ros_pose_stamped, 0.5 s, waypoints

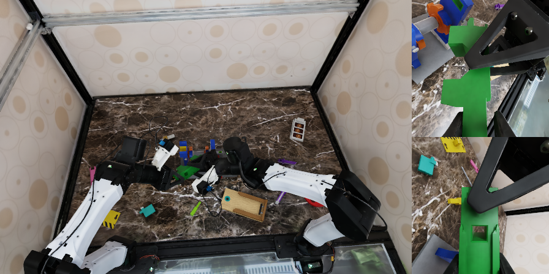R 246 66 178, 21 89 -40, 47 27 84, 32. L 209 118 190, 13 -73 -67, -62 -59 52, 32. Camera -113 46 927, 54 -4 -84, -7 -100 0
right_pose: {position: {x: 0.2461, y: 0.0659, z: 0.1781}, orientation: {x: -0.266, y: -0.794, z: -0.545, w: 0.048}}
right_gripper: {position: 0.0319}
left_pose: {position: {x: 0.2091, y: 0.1177, z: 0.1901}, orientation: {x: 0.870, y: -0.278, z: 0.192, w: 0.359}}
left_gripper: {position: 0.0316}

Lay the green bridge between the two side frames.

right_pose: {position: {x: 0.2458, y: 0.0657, z: 0.1820}, orientation: {x: -0.258, y: -0.794, z: -0.549, w: 0.044}}
right_gripper: {position: 0.0000}
left_pose: {position: {x: 0.2034, y: 0.1432, z: 0.2122}, orientation: {x: 0.871, y: -0.279, z: 0.187, w: 0.359}}
left_gripper: {position: 0.0322}
